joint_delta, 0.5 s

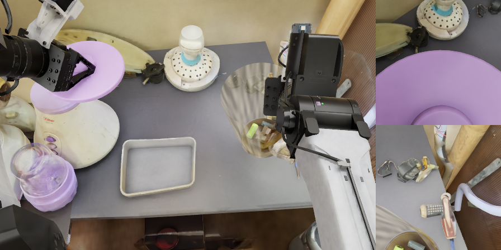R joints -12 72 65 -34 11 -3, 355 -251 240, 68 -34 -65, -31 -94 16, 15. L joints 13 103 112 -70 38 46, 423 134 294, 51 -51 -69, -69 -73 2, 47. Camera 6 4 701, 54 -8 -84, -14 -99 1

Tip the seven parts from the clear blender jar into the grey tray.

R593498501513582288485 L500500500500500500456
